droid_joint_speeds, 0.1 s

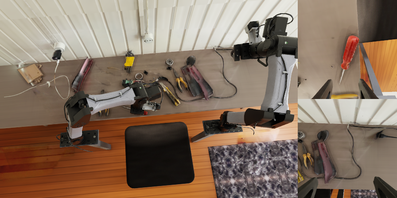R joints -12 76 99 -83 -6 -12, 279 -440 302, 48 1 -88, 2 -100 0, 92. L joints -72 115 92 -72 -4 26, 126 66 70, 5 11 -99, -99 15 -3, 43. Camera -148 14 1011, 32 -2 -95, -8 -100 -1

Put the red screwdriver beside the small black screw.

[0.00, 0.00, 0.00, 0.00, 0.00, 0.00, 0.00, -0.07, 0.09, 0.11, -0.02, -0.04, 0.18, 0.52]
